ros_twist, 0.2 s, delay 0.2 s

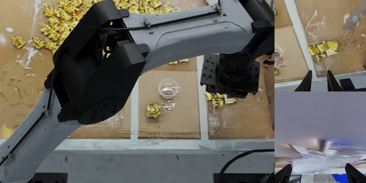R 105 -529 240, 83 -2 -56, -1 -100 4, 94. L 199 -167 60, 1 -2 -100, -21 -98 2, 28. Camera -114 0 721, 43 1 -90, 1 -100 -1

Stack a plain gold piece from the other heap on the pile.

right_twist: {linear: {x: 0.000, y: 0.000, z: 0.000}, angular: {x: 0.00, y: 0.00, z: 0.00}}
right_gripper: {position: 0.095}
left_twist: {linear: {x: 0.003, y: -0.001, z: -0.001}, angular: {x: -0.01, y: 0.00, z: 0.00}}
left_gripper: {position: 0.028}
